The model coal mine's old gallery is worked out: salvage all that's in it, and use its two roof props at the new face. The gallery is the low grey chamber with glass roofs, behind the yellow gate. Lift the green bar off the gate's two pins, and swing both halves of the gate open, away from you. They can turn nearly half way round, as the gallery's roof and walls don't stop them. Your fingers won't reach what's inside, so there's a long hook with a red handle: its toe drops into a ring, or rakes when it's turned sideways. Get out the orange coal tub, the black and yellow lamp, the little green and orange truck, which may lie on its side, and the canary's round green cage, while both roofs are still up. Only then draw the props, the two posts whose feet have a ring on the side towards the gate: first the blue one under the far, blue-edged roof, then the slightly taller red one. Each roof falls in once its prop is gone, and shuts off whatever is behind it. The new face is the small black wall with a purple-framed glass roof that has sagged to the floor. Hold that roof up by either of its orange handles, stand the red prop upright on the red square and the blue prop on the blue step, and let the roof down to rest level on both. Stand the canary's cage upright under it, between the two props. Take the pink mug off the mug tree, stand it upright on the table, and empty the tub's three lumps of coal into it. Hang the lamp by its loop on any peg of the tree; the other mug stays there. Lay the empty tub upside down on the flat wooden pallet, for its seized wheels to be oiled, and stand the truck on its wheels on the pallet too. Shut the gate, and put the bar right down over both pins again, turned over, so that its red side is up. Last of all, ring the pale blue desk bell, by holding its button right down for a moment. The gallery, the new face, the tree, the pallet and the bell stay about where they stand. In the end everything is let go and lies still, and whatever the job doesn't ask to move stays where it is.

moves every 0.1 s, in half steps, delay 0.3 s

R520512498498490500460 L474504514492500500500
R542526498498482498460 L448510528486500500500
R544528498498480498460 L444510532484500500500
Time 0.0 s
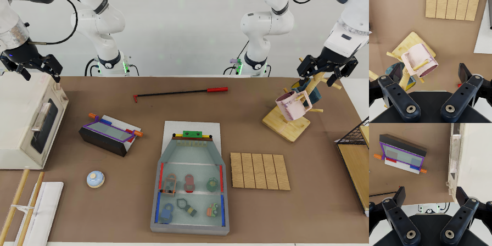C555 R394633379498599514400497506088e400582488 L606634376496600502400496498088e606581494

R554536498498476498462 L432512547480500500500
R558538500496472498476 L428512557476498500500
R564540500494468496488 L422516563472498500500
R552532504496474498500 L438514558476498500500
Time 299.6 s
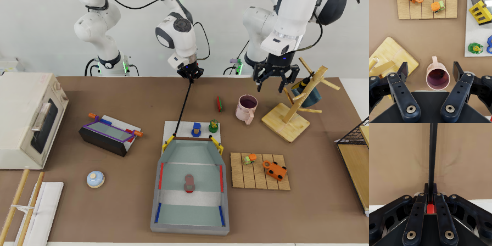C555 R515712460515598513403512520009e419582498 L580655390499598482400500508073e621581515

R512502498
R512502498
R510502498
R508502498
R508500498
R506500498
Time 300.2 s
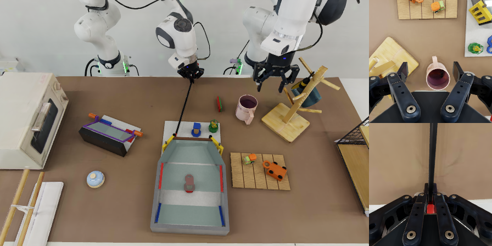C555 R515712460515598513403512520009e420582498 L580655390499598482400500508073e621581515

R504500498
hold
hold
hold
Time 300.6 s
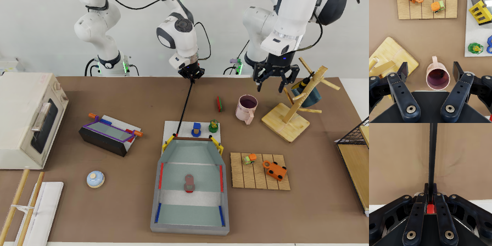C555 R516712460515598513403512519009e420583497 L580655390499598482400500508073e621581515

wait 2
R498500502500496496492
R496498502502494492492
R494498504504492488492
R492498504506492486492
R486500504506492484492
R482500502506492484492
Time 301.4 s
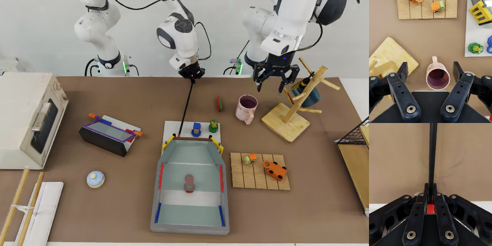C555 R517712460517597515402514516009e420583497 L580655390499598482400500508073e621581515

R478502492504492486492
R476502480504494486492
R476504470502496488492
R478504462500498490492
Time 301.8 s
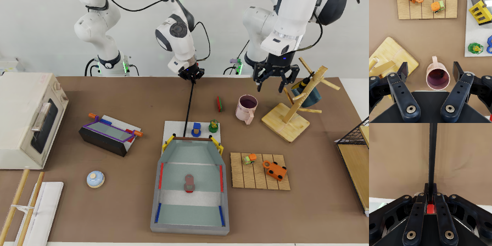C555 R517713458524595519403522511009e420583496 L580655390499598482400500508073e621581515

R480506456500498492492
R484508454500500494492
R490506468
R496504468
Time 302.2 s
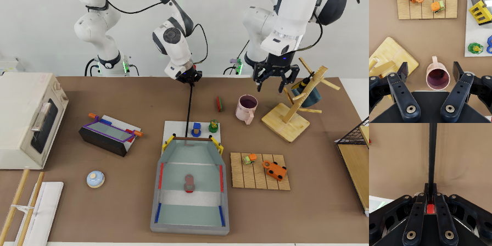C555 R514713452527594520404526508009e420583495 L580655390499598482400500508073e621581515

R500502472
R500500472
R500500478
R500500482
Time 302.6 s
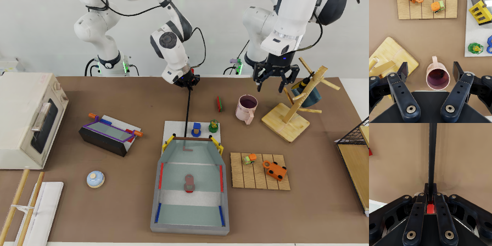C555 R513714448528594520404527507009e420583494 L580655390499598482400500508073e621581515

R498498484
R498498484504500498492
R496498482
R496498482
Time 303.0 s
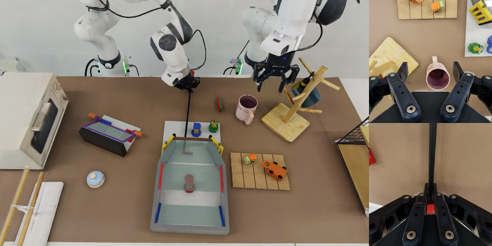C555 R513714444528594519404527508009e421584492 L580655390499598482400500508073e621581515

R498498488
R498498494
hold
R498496502
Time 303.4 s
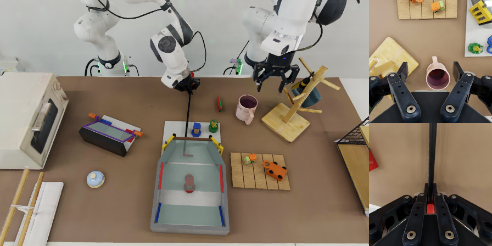C555 R513714442529594519404528507009e422584492 L580655390499598482400500508073e621581515

R498496504
R498496504
R498496504
R496496504
R498496504
R498496502
R498496502
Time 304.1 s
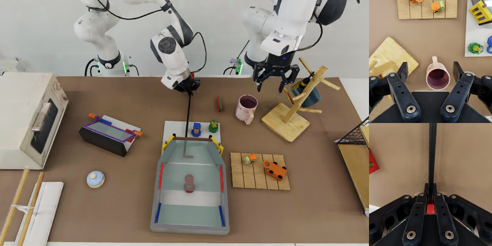C555 R513714441529594519404528507009e422584491 L580655390499598482400500508073e621581515

R498496502
R498498504
R500498504
R500498504
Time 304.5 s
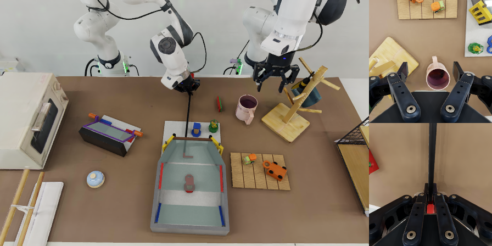C555 R513714441529594519404528507009e422584491 L580655390499598482400500508073e621581515

R500498506
R500500506
R500500506
R500500506
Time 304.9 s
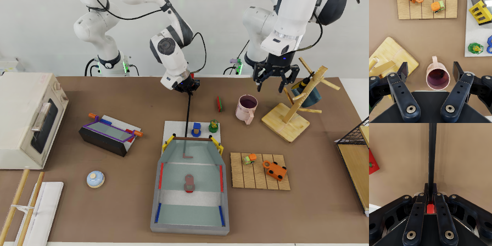C555 R513714441529594520404528508009e422584491 L580655390499598482400500508073e621581515

R500500506
R500500506
R500500506
R500500506
R500500504
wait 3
R496498496500498506492
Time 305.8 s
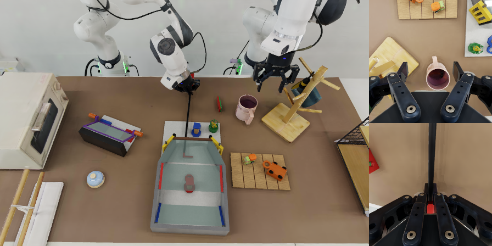C555 R513714441529593521404528508009e422584491 L580655390499598482400500508073e621581515

R494496490500498512492
R490492482498498520492
R488492472498500526492
R488492464496500530492
R490494460496500532492
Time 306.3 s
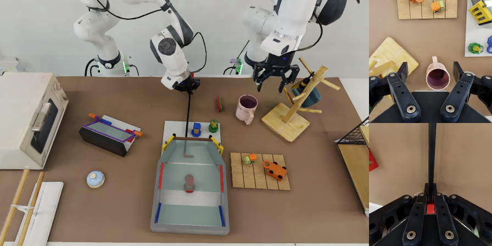C555 R512713442525594522403524507009e422584491 L580655390499598482400500508073e621581515

R488496454496500534492
R490498452496500534492
R490498450496500536492
R492498448496498536492
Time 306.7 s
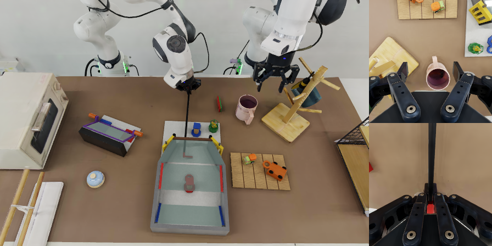C555 R510711440513596523401512506009e424585489 L580655390499598482400500508073e621581515

R494496448494498536492
R494496448494498534492
R494496448492498534492
R494496448492498534492
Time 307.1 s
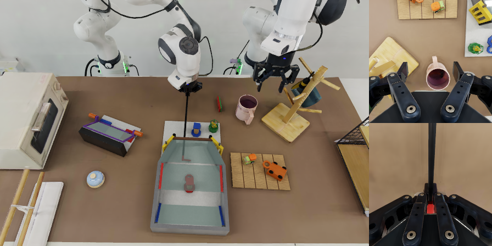C555 R508709435498597525400496504009e428588486 L580655390499598482400500508073e621581515

R494494444492498534492
R494494442492498534492
R496498440492498528492
R498502440490500522492
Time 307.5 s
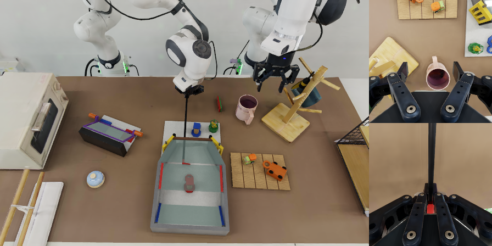C555 R507707431484595526402483502009e434592482 L580655390499598482400500508073e621581515

R500504450490500516492
R498504454490500514492
R496502458490500512492
R494502458488500512492
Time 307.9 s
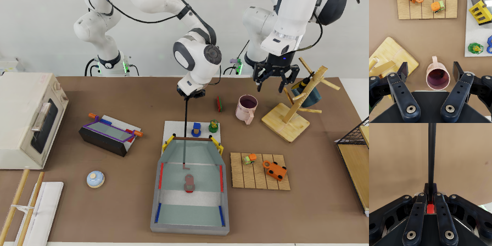C555 R507707425475593527403474501009e439596478 L580655390499598482400500508073e621581515

R492502458488500512492
R492502458488498512492
R492502458490498510492
R494502460490498510492
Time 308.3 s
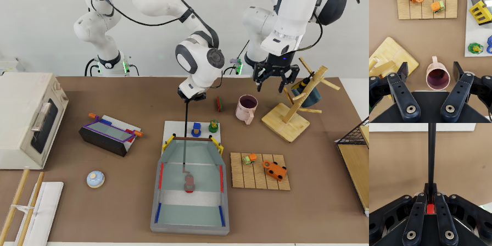C555 R507707422474593526404472502009e440598477 L580655390499598482400500508073e621581515

R494502462490498510492
R492504466490498508492
R492504468490498508492
R492504470490498508492
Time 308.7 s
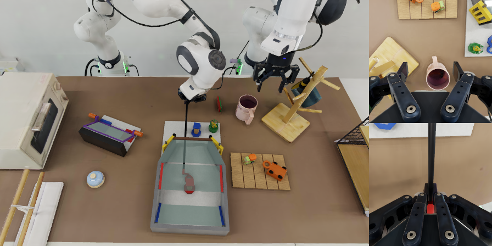C555 R507707421473592527404471502009e441599476 L580655390499598482400500508073e621581515

R492504472490498508492
R492504472490498508492
R492504472490498508492
R492504472488498508492
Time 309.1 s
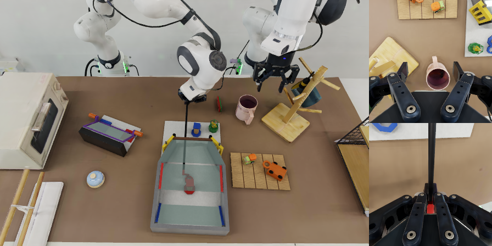C555 R507706420472592527404471502009e442599476 L580655390499598482400500508073e621581515

R492506472488498508492
R492506472488498506492
R492506472488498506492
R492504472488498506492
R492504472488498506492
R492504472488498506492
R492504472488498506492
R492504472488498506492
R496506476490498506492
R502506486494500504492
R506504496
R506504498
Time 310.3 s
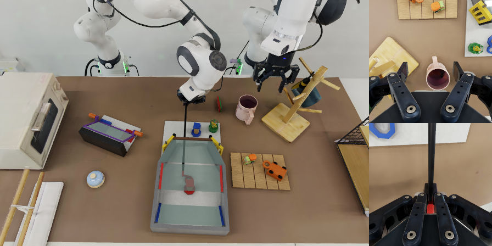C555 R505706417470592524405469502009e442599476 L580655390499598482400500508073e621581515

R504502500
hold
hold
hold
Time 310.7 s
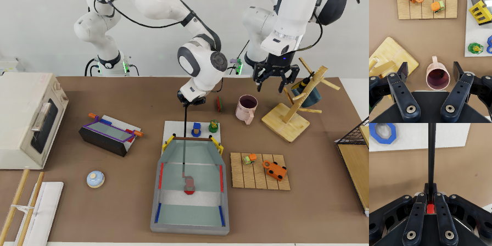C555 R506707417470592523405468502009e443600475 L580655390499598482400500508073e621581515

hold
hold
hold
hold
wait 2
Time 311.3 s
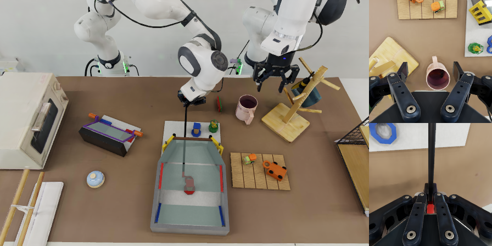C555 R506707417469592522405468503009e443600476 L580655390499598482400500508073e621581515

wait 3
R500502496
R498506492
R500514492
R500520494
R502518496
R504518498
R504516498
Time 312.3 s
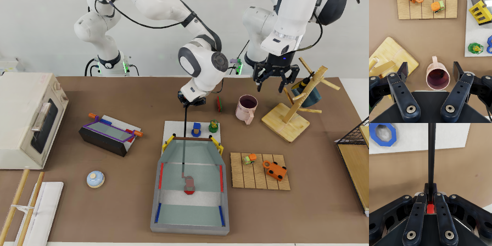C555 R506708416469592522406467503009e444601475 L580655390499598482400500508073e621581515

R504514498
R506516500
R506516502
R506514502
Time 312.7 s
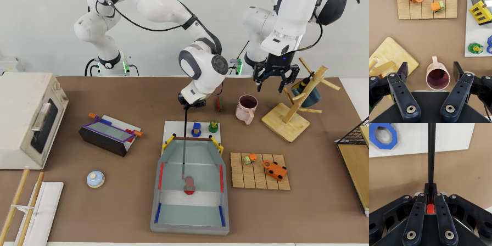C555 R506711416469592522406467503009e444602475 L580655390499598482400500508073e621581515

R506510502
R504506502
R504504502
R504502504
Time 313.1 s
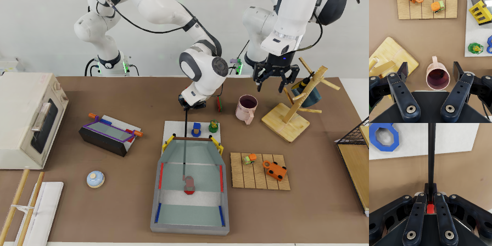C555 R506713416469592522406467503009e445602474 L580655390499598482400500508073e621581515

R504502504
R504502504
R504502504
R504502504
R502502502
R502502502
R502502502
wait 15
R500500504
R502500506
R506500510502502500492
R506500512504504500492
R504500518
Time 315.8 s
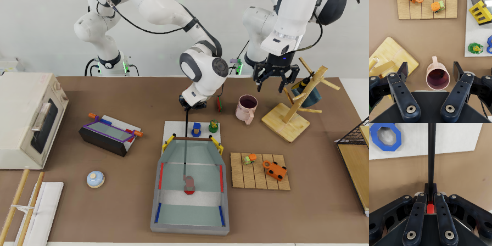C555 R507713416469593522405468503009e445603474 L580655390499598482400500508073e621581515

R500500520
R498500528
R496502538
R492502548
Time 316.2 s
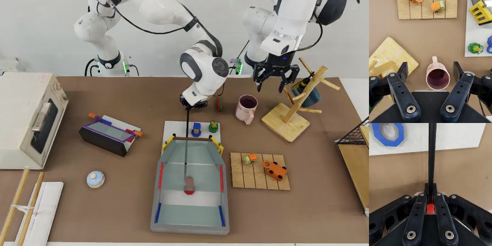C555 R508713417470593524405469503009e445603474 L580655390499598482400500508073e621581515

R490500556
R486498562
R482494566
R479492568
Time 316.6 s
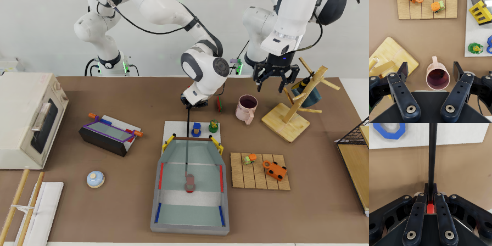C555 R509715421470592525405468502009e445602475 L580655390499598482400500508073e621581515

R477490568
R477490568
R478490566
R478490566
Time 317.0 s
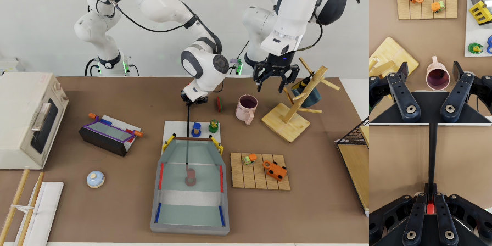C555 R509715429470592525405468502009e444600478 L580655390499598482400500508073e621581515

R478492566
R476492564
R476492564
R476490564
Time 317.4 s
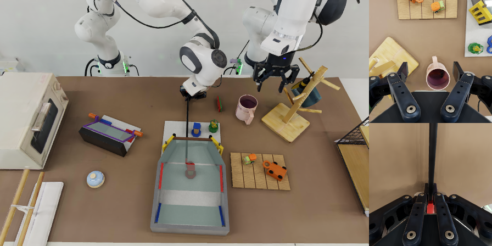C555 R508716436469592525405468502009e442597481 L580655390499598482400500508073e621581515

R478490564
R478492562
R478492562
R478492560
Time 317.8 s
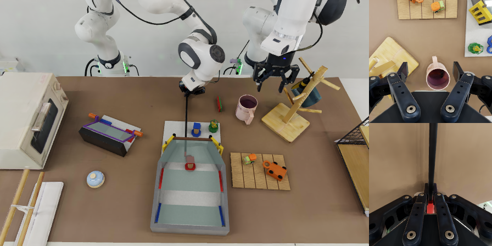C555 R507716443469592526405468502009e440595483 L580655390499598482400500508073e621581515

R476492560
R476492560
R476492560
R476494558
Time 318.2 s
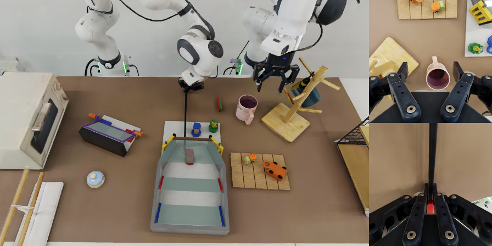C555 R506717451469592525405468502009e438592486 L580655390499598482400500508073e621581515

R476494558
R476494556496504500492
R476494554496504500492
R478492554496506500492
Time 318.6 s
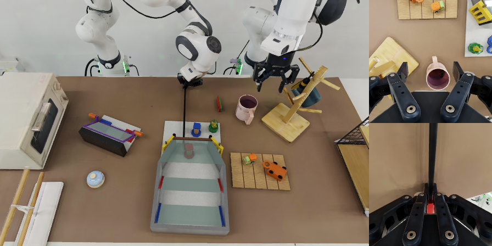C555 R504717458469592525405468502009e436590489 L580655390499598482400500508073e621581515

R478492552496506500492
R478492550496506498492
R478494548496506498492
R476494548496506500492
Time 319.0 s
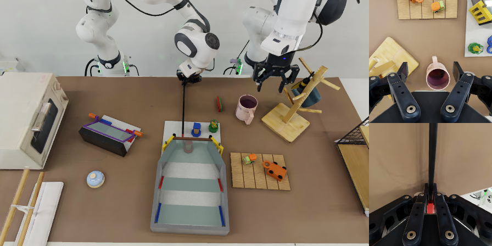C555 R503717464469592526405467502009e434589491 L580655390499598482400500508073e621581515

R476494548496506500492
R476494548496506500492
R476494548498506500492
R474494550498506500492
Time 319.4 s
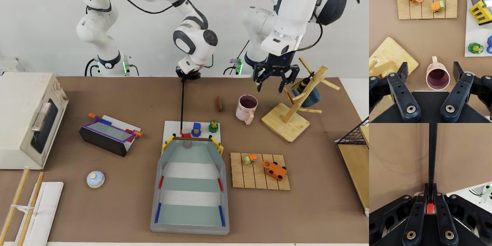C555 R503717468469592526405468503009e433588493 L580655390499598482400500508073e621581515

R474494550498506500492
R476494550498506500492
R476494550496506500492
R476494550496506500492
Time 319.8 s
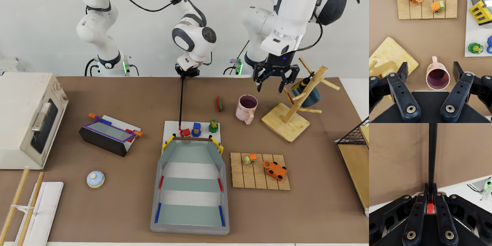C555 R502717474470591527405468504009e431587494 L580655390499598482400500508073e621581515

R476494550
R476474532502504498492
R478452512508504498492
R474436498508504498492
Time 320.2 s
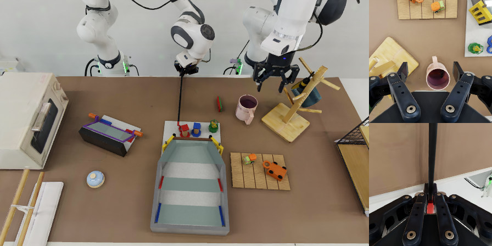C555 R501718479470591527406467504009e429586496 L580655390499598482400500508073e621581515

R468426492508502500492
R466424492
R466428494
R472446498
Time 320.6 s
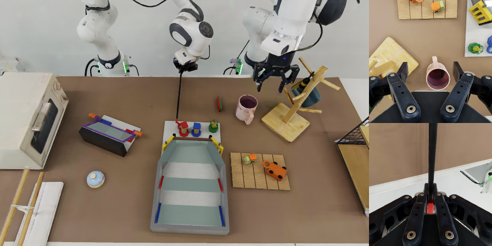C555 R499713481471591531405468505009e426584497 L580655390499598482400500508073e621581515

R478464500
R480478500
R480488500
R480490500
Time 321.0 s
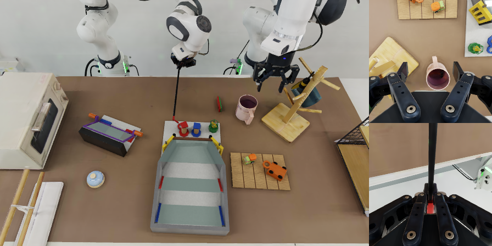C555 R497705480471590532405468505009e422583498 L580655390499598482400500508073e621581515

R480490500
R480490500
R480490500
R484490500
R488490502
R492492504
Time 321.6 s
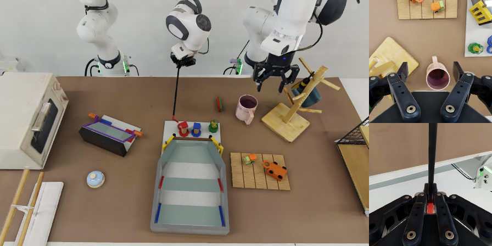C555 R496705480471590533406468505009e421583498 L580655390499598482400500508073e621581515

R494496504
R494498504
R496498504
R496498504
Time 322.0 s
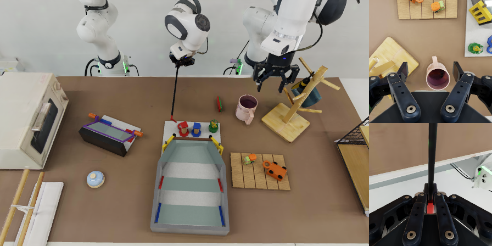C555 R495704480471590533405468505009e420582499 L580655390499598482400500508073e621581515

R498498502
hold
R496494516498506490492
R494486528496512480492
R498482536492524468492
R498478536490532462492
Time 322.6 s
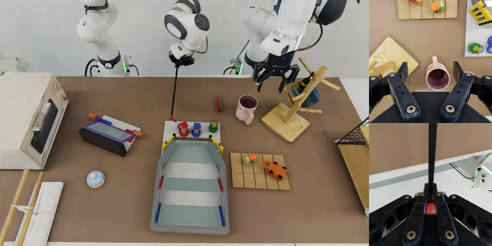C555 R495704480471590533405468505009e417582500 L580655390499598482400500508073e621581515

R508484514486542468492
R520490492486550476492
R536502468488556484492
R550510454490558488492
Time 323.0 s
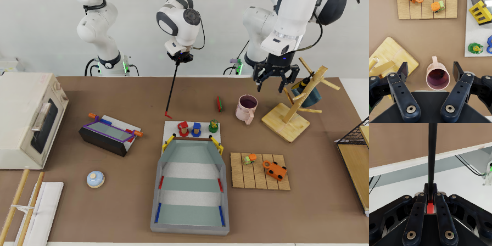C555 R496702484489594533403482517009e409580503 L580655390499598482400500508073e621581515

R556516444490558490492
R560518440490560492492
R562522438490560494492
R562524436492560494492
